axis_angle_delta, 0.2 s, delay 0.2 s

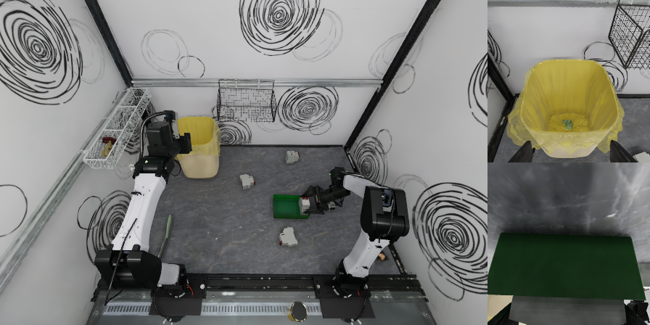R 321 -223 63, 3 69 -72, -100 3 -1, 73. L 435 301 375, 93 -1 -37, -1 -100 0, 59. Camera -130 64 888, 65 0 -76, 0 -100 0

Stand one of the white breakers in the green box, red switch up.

right position: 0.1 0.0 -1.4; rotation: -0.49 0.87 0.00 0.5; gripper: 3.1
left position: 0.0 0.0 0.0; rotation: 0.16 -0.95 0.26 0.1; gripper: 5.8
